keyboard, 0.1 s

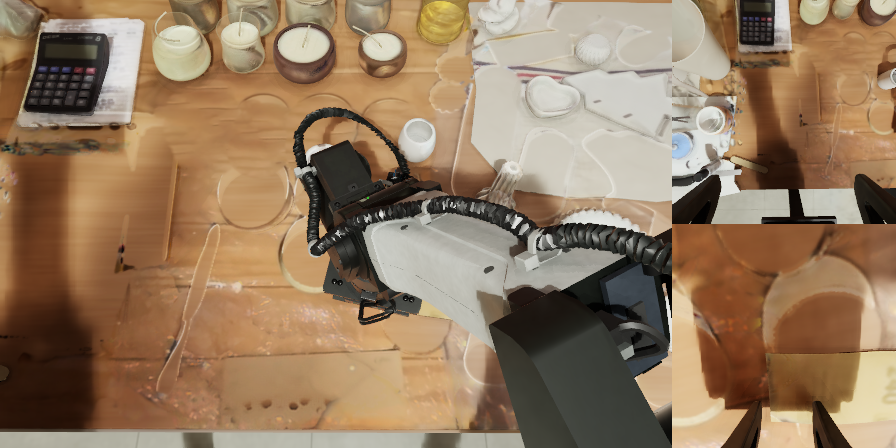R 48 606 236, 9 97 21, 97 -3 -26, 36. L -323 307 241, 2 88 48, 100 -1 -1, 94. Camera 626, 0 88 47, 100 0 0

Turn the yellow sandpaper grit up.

R> f2 s1 x4
